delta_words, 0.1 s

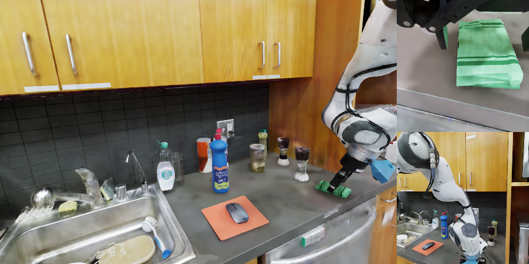R 518 426 714, -25 91 33, 79 0 61, 87. Camera 441, -2 21 98, 100 8 0

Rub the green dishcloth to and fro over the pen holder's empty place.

R left 1 up 2 near 1 tipaway 0
